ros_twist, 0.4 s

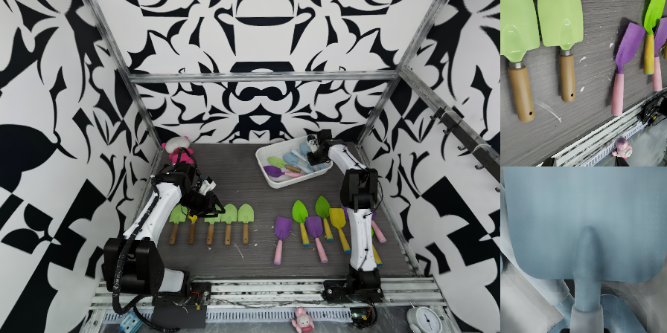R 592 -271 38, 44 6 -90, 26 -96 7, 20. L 236 177 172, -1 -64 -77, 0 -77 64, 37. Camera -120 64 884, 63 -1 -78, -1 -100 0

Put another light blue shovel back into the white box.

right_twist: {linear: {x: 0.001, y: 0.000, z: 0.005}, angular: {x: -0.01, y: 0.00, z: -0.01}}
right_gripper: {position: 0.036}
left_twist: {linear: {x: 0.000, y: 0.000, z: 0.000}, angular: {x: 0.00, y: 0.00, z: 0.00}}
left_gripper: {position: 0.038}
